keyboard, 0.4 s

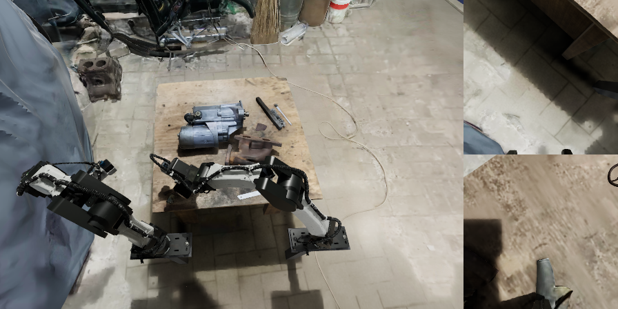R -187 880 356, -46 85 27, 48 -2 88, 0. L -432 808 302, 29 91 31, 75 -1 -66, 29. Camera 900, 1 87 49, 100 -1 0

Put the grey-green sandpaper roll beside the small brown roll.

R> d16 r36 e2 j1 z15 L> x1
